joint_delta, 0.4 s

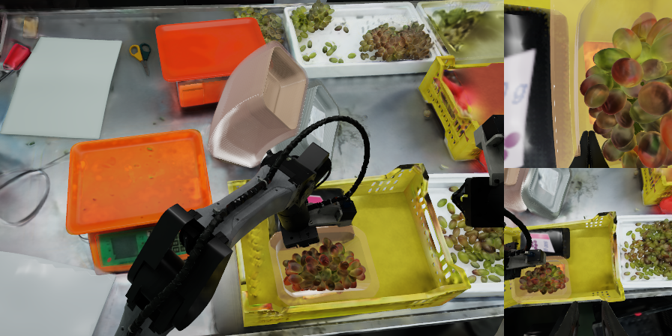R joints -39 83 98 -79 -20 -34, 279 -361 369, 53 1 -85, 0 -100 -1, 24. L joints -42 136 113 -60 20 40, 319 -161 109, -15 -33 -93, -98 -7 18, 2. Camera 7 -1 878, 54 -6 -84, -4 -100 5

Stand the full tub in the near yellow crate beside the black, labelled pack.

R500500500500500500499 L495505455562497492498
